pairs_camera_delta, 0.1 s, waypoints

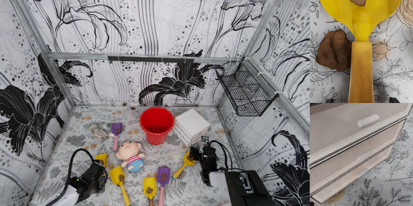R 267 260 897, 8 -31 95, 100 6 -6, 93. L -295 421 790, -6 41 91, 100 -2 8, 52. Camera 893, 3 -69 -73

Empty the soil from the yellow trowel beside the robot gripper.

L: position x=-1 y=+1 z=+0 rotation rx=+0.1 ry=+0.2 rz=+0.2 grip=-40
